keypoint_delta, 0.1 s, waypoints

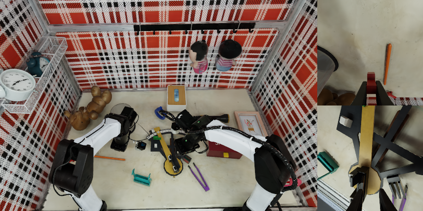R 84 790 378, -33 94 -2, 85 30 43, 26. L -195 811 425, -21 97 12, -21 8 -97, 12. Camera 898, -1 77 64, 100 1 0

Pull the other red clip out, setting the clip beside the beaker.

R507489472492497499503502492 L464537542472490504478495493
